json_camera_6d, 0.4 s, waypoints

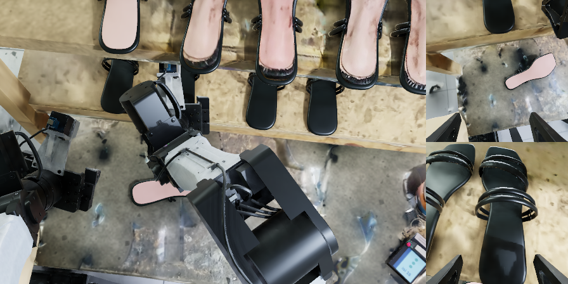R -70 -75 874, 0 -46 89, 100 -1 -1, 81. L -240 47 802, 16 -23 96, 96 27 -9, 80. Camera 1069, 0 -34 -94
{"right": {"position": [-0.070, -0.075, 0.874], "rotation": [-0.011, -0.886, -0.463, 1.000, -0.009, -0.005], "gripper": 0.081}, "left": {"position": [-0.240, 0.047, 0.802], "rotation": [0.238, -0.935, -0.263, 0.958, 0.270, -0.093], "gripper": 0.080}}

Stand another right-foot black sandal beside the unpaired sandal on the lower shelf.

{"right": {"position": [-0.077, -0.001, 0.837], "rotation": [-0.003, -0.891, -0.454, 1.000, 0.005, -0.017], "gripper": 0.082}, "left": {"position": [-0.240, 0.047, 0.802], "rotation": [0.239, -0.935, -0.263, 0.958, 0.272, -0.094], "gripper": 0.081}}
